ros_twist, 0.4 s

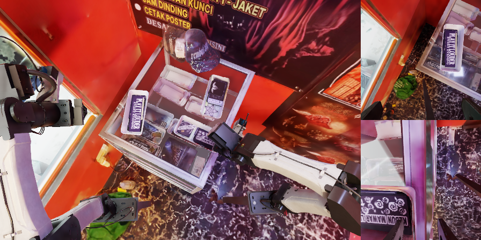R 209 -129 37, 30 4 -95, -48 -85 -19, 42. L 272 349 294, 43 -2 -90, -2 -100 1, 92. Camera 26 38 847, 35 -1 -94, -5 -100 -1

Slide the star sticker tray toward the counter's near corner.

right_twist: {linear: {x: 0.001, y: 0.000, z: 0.025}, angular: {x: 0.01, y: -0.01, z: 0.00}}
right_gripper: {position: 0.042}
left_twist: {linear: {x: 0.000, y: 0.000, z: 0.000}, angular: {x: 0.00, y: 0.00, z: 0.00}}
left_gripper: {position: 0.092}
